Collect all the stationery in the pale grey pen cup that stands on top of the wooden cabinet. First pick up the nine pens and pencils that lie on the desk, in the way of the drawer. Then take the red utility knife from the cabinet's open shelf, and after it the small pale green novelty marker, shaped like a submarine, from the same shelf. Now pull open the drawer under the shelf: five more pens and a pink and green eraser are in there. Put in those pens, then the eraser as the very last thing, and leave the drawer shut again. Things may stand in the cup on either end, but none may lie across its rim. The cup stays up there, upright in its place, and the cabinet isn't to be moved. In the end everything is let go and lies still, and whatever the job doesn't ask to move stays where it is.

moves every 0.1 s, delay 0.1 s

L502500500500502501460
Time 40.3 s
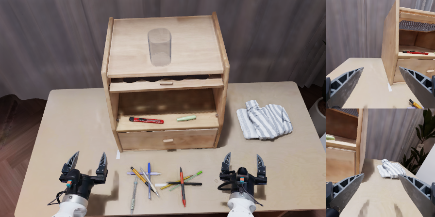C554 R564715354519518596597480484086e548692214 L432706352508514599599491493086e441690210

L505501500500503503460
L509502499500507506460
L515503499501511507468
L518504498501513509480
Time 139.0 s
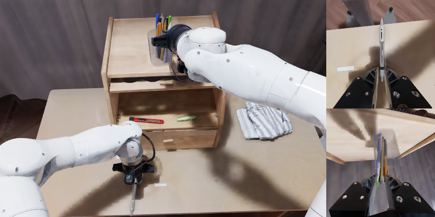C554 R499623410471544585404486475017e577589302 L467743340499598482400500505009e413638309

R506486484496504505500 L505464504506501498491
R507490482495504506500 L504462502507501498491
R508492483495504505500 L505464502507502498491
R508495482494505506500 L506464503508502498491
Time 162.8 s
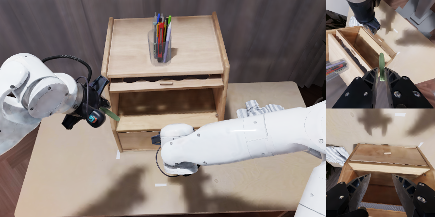C554 R503687361504578562401509495052e572600310 L457640354522588542432545442011e387617281

R494524501 L502484508504505505490e505479500
R494523503499500498500 L509485513505504505490
R492529508 L516483520506506508490
R491537506499500498500 L520480522506508509490
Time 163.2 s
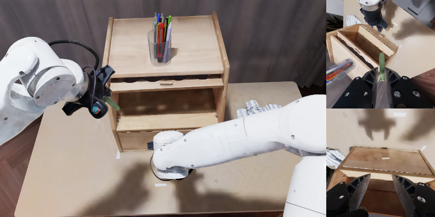C554 R501696362505579561401511495052e566604314 L459635359518587546425542449011e390610284

R495523503 L512486513503505505490e513479506
R496518505 L513486514504504505490e514476504
R496520509500501499500 L516482522506506508490
R496526508 L522480525507508509490
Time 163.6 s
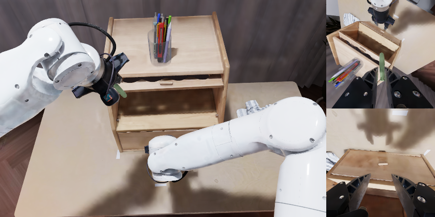C554 R498707365507579560401512496052e560611318 L465629368512586550416536459011e399601291

R497520507e493518505 L521480525506507508490
R499513506e498513503 L521480524506508508490e528474507
R500509505 L520480525506508509490e528472504
R500505504 L518479526507506509490
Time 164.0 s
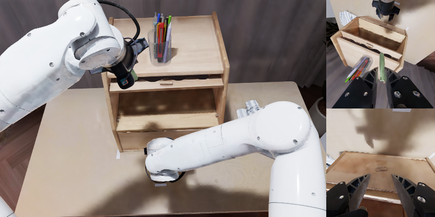C554 R497713367508579560401513496052e558616319 L473623377508583555409528470011e409595296

R500502502 L520481527507507509490
L520482526506507509490
L520484527506507508490e532483504
L519485528506507508490e532484502
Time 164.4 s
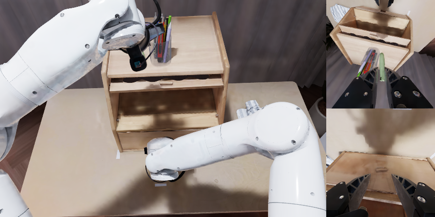C554 R497714367508579560401513496052e558617319 L480617389503579561403518482011e421589300

L514484527506506508490
L510489517504504505490
L509493513503503504490
L510493513503504504490
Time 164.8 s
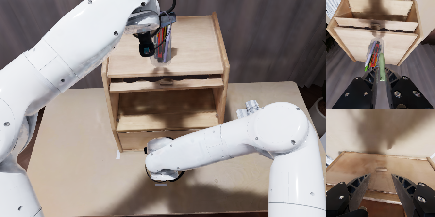C554 R497714367508579560401513496052e558617319 L485612399500574567401508490011e432585302

L511494512502504504490
L508494510502503503490e515495500
L508495508502503502490e512495499
L505494506502502502490
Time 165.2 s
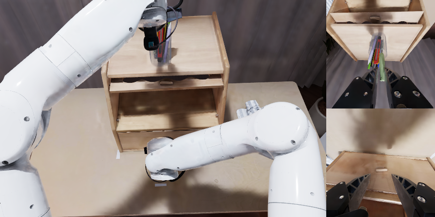C554 R497714368508579560401513496052e558617319 L488611404499573569400504495011e437585303

L505495505502502502490
L506495505501502502490
L506496505501502502490
L506496505
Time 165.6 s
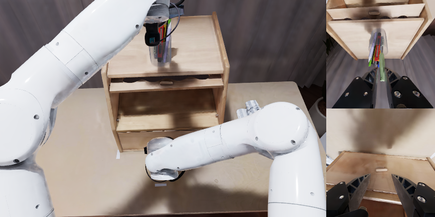C554 R497714368508579560401513496052e558617319 L489609407499571570400501497011e440585304

L504498502
L504499500
L503499499
L503499499
